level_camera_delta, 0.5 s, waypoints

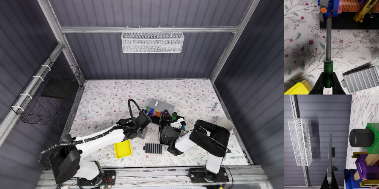R 146 722 450, 13 0 99, 0 100 0, 4. L -8 763 354, 20 87 46, 92 0 -40, 15. Camera 872, 0 78 63, 100 0 0

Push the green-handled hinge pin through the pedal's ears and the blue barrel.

R498523499498500496496 L500500500500500500485
